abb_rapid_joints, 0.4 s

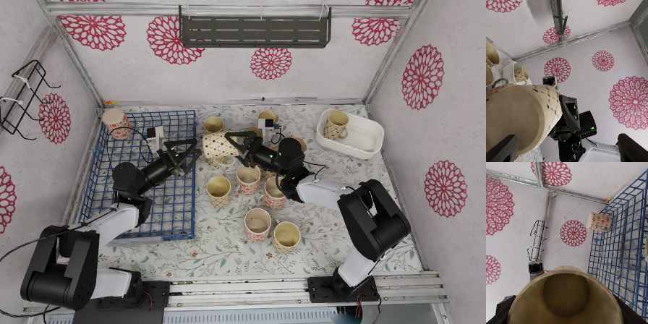R joints 30 100 50 50 -30 78, 379 14 239, 50 87 1, 19 -10 -98, 77. L joints -11 81 29 64 45 -84, 333 114 278, 53 -83 15, -31 -2 95, 91. Camera -104 0 913, 52 -2 -85, -3 -100 1
T_ROB_R: MoveAbsJ [30.4,100.1,50.4,49.6,-29.5,78.2], vmax, fine, tool0;
T_ROB_R: g_MoveTo 77.0;
T_ROB_L: MoveAbsJ [-10.5,81.1,29.5,64.1,45.3,-84.1], vmax, fine, tool0;
T_ROB_L: g_MoveTo 90.6;

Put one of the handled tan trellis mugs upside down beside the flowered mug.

T_ROB_R: MoveAbsJ [29.9,100.3,50.0,57.3,-25.9,81.9], vmax, fine, tool0;
T_ROB_R: g_MoveTo 35.9;
T_ROB_L: MoveAbsJ [-12.7,86.1,27.7,69.1,42.2,-86.8], vmax, fine, tool0;
T_ROB_L: g_MoveTo 91.8;
